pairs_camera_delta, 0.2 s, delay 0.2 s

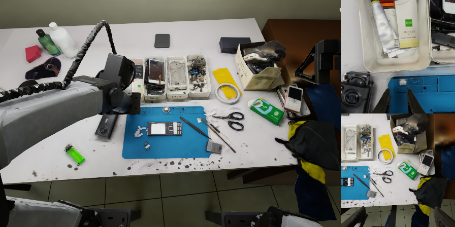R 293 -77 327, -1 0 100, 100 0 1, 93. L -137 -25 592, 1 6 100, 100 1 -1, 25. Camera 552, 0 -47 -88

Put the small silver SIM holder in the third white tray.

L: position x=+2 y=+0 z=+5 rotation rx=-0.2 ry=-0.5 rz=-0.4 grip=-1
